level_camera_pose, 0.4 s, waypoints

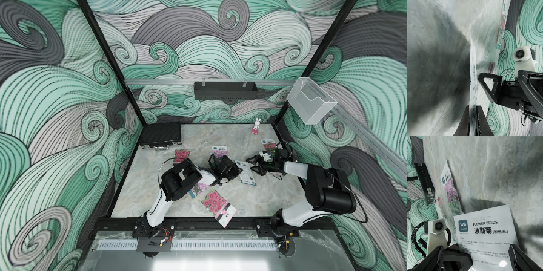R 298 740 379, -71 58 40, 49 82 -30, 72. L 232 748 343, 83 45 31, 42 -89 16, 5. Camera 795, 0 77 64, 100 0 0
R574685345429558540549582470072 L558687336583545531542411516005

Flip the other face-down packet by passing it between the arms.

R576662337427552544547585478072 L549664348574520564513402515000
